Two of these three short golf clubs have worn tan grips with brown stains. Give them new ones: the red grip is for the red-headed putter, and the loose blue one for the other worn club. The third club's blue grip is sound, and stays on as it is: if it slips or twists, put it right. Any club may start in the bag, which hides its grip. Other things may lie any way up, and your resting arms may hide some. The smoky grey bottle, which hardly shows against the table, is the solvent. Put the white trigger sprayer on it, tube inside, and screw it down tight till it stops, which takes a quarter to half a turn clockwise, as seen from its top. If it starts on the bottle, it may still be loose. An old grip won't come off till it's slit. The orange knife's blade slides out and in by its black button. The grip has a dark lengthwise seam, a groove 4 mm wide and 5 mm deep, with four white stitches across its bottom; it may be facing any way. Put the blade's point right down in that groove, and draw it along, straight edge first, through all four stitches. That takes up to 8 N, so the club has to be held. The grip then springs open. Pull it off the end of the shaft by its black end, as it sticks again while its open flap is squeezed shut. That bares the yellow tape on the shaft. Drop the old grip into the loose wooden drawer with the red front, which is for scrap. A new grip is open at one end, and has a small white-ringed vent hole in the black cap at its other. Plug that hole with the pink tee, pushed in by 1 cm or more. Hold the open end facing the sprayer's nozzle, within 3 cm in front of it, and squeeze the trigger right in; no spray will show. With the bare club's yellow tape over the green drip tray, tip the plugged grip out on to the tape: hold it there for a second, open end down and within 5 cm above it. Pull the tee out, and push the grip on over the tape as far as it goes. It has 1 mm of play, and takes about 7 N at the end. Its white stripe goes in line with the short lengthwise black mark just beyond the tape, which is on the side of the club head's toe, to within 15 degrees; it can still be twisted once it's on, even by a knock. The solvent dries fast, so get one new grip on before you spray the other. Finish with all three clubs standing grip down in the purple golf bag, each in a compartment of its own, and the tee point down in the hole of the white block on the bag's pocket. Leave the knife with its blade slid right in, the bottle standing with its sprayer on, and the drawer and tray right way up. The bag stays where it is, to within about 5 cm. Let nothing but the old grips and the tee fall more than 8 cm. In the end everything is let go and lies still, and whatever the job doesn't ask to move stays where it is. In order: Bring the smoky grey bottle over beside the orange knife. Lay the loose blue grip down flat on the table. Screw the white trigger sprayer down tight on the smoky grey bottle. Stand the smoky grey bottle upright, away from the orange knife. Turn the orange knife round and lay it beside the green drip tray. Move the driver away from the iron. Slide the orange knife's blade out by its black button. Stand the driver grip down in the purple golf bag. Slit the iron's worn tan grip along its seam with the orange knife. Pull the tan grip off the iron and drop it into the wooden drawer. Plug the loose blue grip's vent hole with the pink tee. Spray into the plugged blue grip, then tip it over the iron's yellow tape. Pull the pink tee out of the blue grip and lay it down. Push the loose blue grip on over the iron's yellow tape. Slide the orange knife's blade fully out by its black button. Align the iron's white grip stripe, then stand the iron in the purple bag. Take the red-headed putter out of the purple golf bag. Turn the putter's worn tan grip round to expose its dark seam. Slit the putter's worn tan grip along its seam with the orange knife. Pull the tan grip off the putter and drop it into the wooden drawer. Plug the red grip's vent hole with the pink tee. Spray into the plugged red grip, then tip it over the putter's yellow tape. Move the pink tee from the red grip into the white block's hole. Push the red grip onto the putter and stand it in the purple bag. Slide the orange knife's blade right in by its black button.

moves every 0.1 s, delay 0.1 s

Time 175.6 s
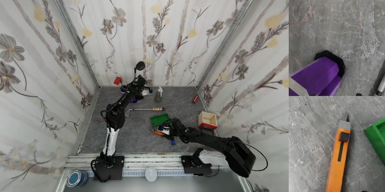C551 R537713329443578526528488595045 L489689403509592537519535408037

R490484506499510518500 L493514473480513497500
R490484506500508516500 L494512473481511496500
R493486504500507515500 L493511474482511495500
R493487504501505512500 L492509477485508497500
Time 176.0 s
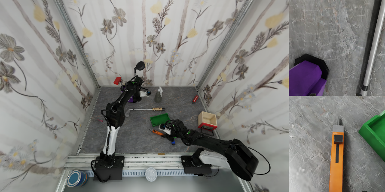C551 R537712329438573529538495593045 L488692399517596523510521403037

R493487505502504511500 L492507478486507497500
R493487505502503510500 L495504479487507496500
R494488504502503509500 L495504479487506496500
R494488503502503509500 L494504480487506496500
